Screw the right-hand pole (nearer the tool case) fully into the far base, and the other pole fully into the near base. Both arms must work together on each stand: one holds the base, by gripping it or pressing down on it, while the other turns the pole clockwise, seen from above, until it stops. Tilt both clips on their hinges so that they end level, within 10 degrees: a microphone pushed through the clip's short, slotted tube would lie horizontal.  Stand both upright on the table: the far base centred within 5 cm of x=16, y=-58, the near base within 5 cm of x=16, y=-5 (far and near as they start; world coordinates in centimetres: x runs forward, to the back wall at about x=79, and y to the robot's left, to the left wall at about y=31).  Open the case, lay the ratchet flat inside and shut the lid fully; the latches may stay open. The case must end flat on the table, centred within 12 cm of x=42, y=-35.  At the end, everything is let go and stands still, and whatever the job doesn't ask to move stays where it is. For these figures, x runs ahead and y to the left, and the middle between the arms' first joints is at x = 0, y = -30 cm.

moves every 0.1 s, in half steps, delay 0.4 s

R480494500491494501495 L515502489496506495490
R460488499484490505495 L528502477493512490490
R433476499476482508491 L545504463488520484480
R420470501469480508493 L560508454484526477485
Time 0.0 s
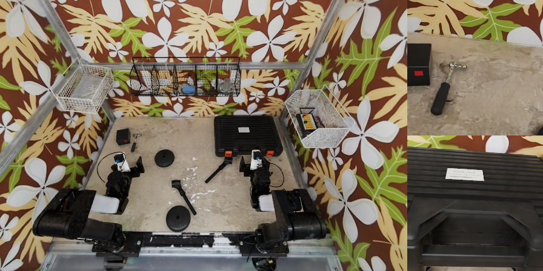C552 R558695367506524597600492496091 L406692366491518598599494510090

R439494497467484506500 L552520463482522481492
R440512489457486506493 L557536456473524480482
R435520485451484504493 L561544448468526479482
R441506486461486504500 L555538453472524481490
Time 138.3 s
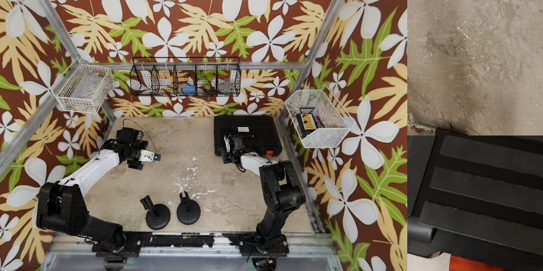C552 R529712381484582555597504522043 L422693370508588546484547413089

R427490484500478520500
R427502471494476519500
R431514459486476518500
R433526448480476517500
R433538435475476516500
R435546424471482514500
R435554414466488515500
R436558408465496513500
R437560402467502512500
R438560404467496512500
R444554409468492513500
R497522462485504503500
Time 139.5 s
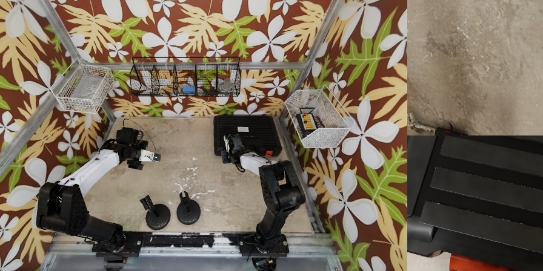C552 R529712381485582556598504520043 L422693370508588546484547413089

R534504495498514497500
R554492513507520490500
R562482524513524488500
R552480521513520488500
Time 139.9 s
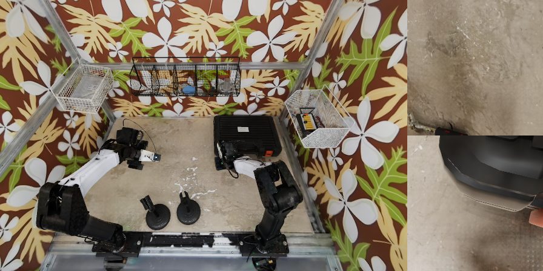C552 R519717371479586547597511523043 L422693370508588546484547413089

R546474523515518489500
R541472522516516491500
R535470521516514491500
R522468506511514495500
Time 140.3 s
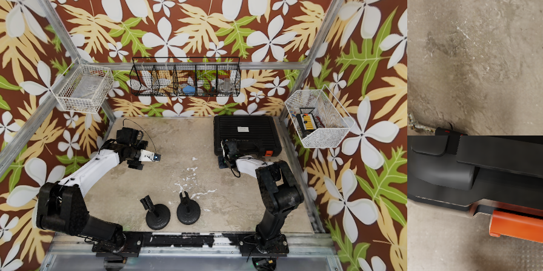C552 R525716374485585550598507516043 L422693370508588546484547413089

R510468493508514497500
R503468483504514499500
R504474482502512499500
R501480477499510498500
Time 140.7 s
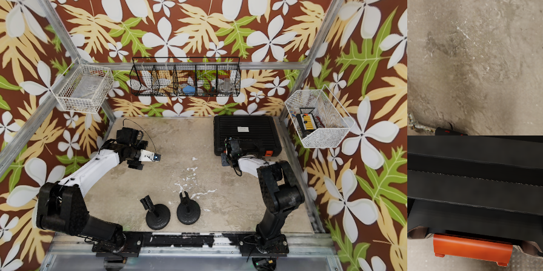C552 R530715378492583555599503510043 L422693370508588546484547413089

R498484474496510498500
R497482472496512498500
R497478472497512500500
R499478478499510498500
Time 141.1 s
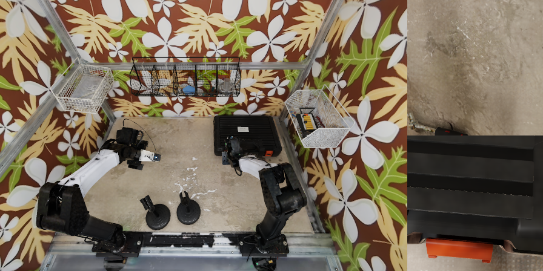C552 R531712378495582557600502505043 L422693370508588546484547413089

R502480486502508499500
R503482490502506499500
R501484492
R501484492
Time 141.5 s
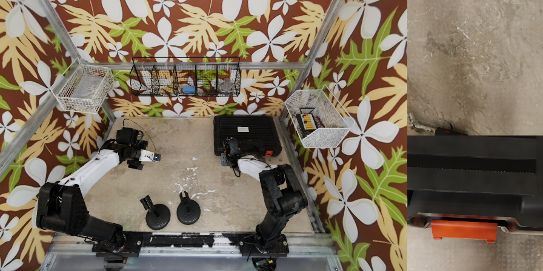C552 R531711375498583555600502502043 L422693370508588546484547413089

R501482492
R501482492
R501484492
R500482493
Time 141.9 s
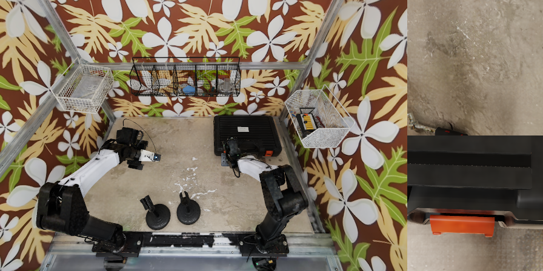C552 R531711375498584555600502501043 L422693370508588546484547413089

R501482492
R501482492
R500482493
R500482493
R500482493
R500484493
R501482492
R501486494
R501490494
R501492494
R501492494
R501492494
R501492494
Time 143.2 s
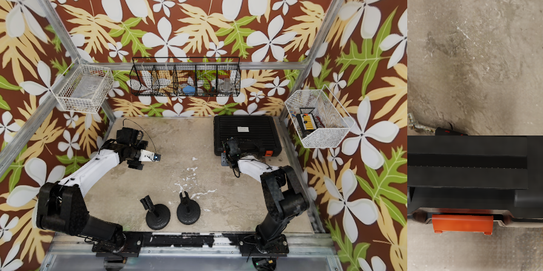C552 R531710374499583555600502500043 L422693370508588546484547413089

R501492494
R501492494
R499494496
hold
R500502497
R500504497
hold
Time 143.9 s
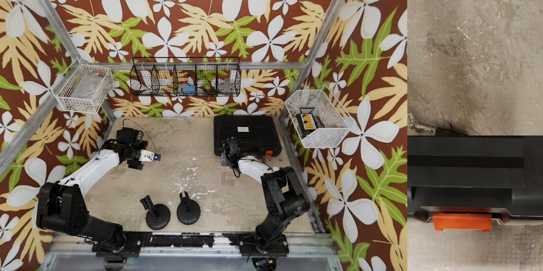C552 R531709374499583556600501499043 L422693370508588546484547413089

R500506507502492499500
R501508514502484499500
R498512528504476499500
R494516536506468501500
R496518542506470501500
R493518542503472500500
R489510540504478502500
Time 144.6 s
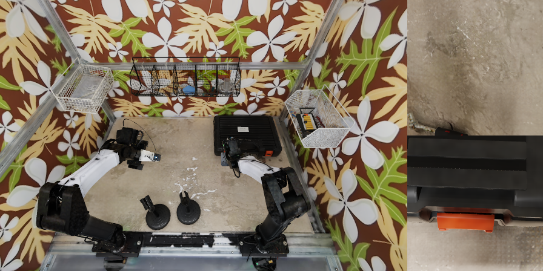C552 R531708374498583556600501502043 L422693370508588546484547413089

R488504538506484501500
R491502531507490503500
R493504527507494503500
R494500529507494503500
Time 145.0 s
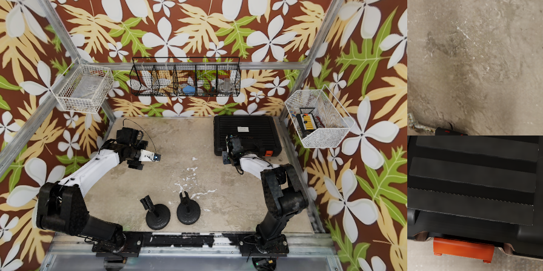C552 R531709379493582557599500512043 L422693370508588546484547413089

R493496532510496503500
R493496532510496503500
R493496532510496503500
R485494531511492505500
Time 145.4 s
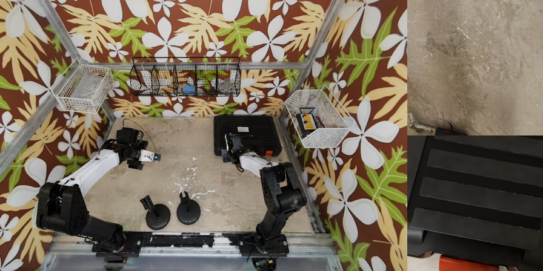C552 R530709381491581558599500516043 L422693370508588546484547413089

R476492532511490509500
R463488531513488511500
R451484531513484515500
R443480531515482517500
R435478532516480518500
R432476532517478520500
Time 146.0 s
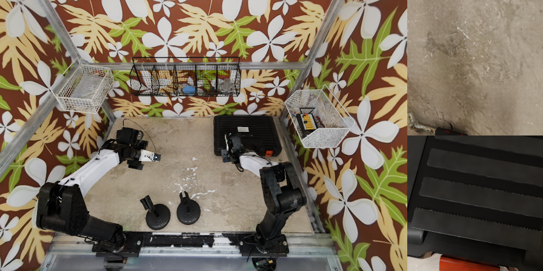C552 R530709381491581558599500516043 L422693370508588546484547413089

R419472531516474523500
R412470532518472524500
R403468530517470527500
R406468531517472527500
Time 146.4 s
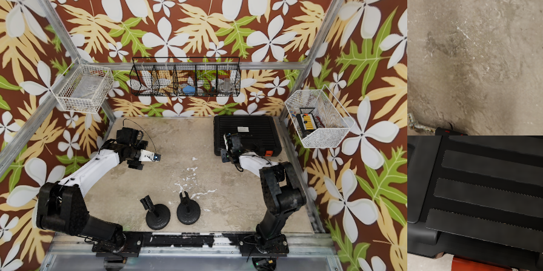C552 R529709381488581558598502518043 L422693370508588546484547413089

R409468528517472527500
R415476519513472525500
R418484513509472523500
R420494501505472524500
R420504491499472523500
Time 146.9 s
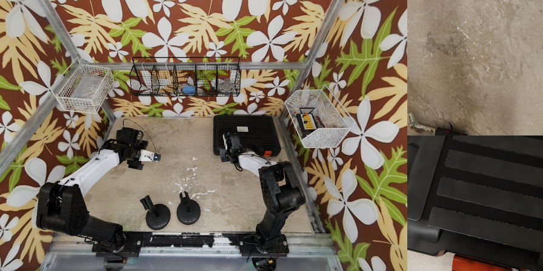C552 R527709382487581558598503519043 L422693370508588546484547413089

R422516480494472522500
R423526469485470521500
R424536459482470520500
R425546448477472519500
R426552438474478519500
R425560431471484518500
R426562425470490517500
R428564421470494517500
R429564423471490518500
R430562427470484519500
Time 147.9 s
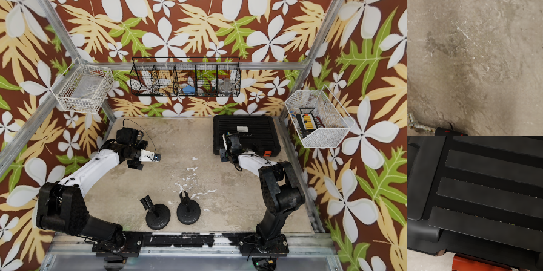C552 R527709382487580558598503518043 L422693370508588546484547413089

R445554441475484516500
R460546455479486512500
R483536470487492507500
R500530480491496501500
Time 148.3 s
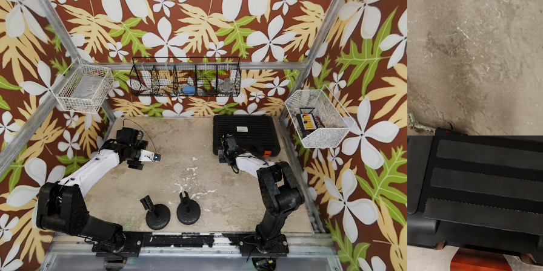C552 R526709380493581559600502509043 L422693370508588546484547413089

R504528482493496500500
R516520495496502498500
R527514503501506494500
R528512505501506494500
